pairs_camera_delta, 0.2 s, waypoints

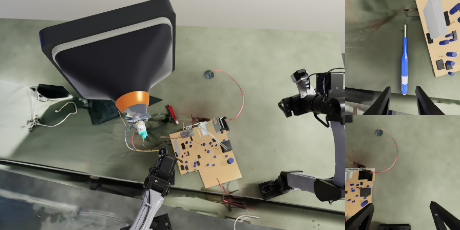R 444 -52 917, -14 -13 98, 95 -29 9, 92. L -41 248 1069, 1 2 100, 100 3 -1, 42. Camera 1156, 0 -35 -94

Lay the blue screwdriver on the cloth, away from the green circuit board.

L: position x=+2 y=+0 z=+35 rotation rx=+0.4 ry=-0.1 rz=+0.6 grip=-1
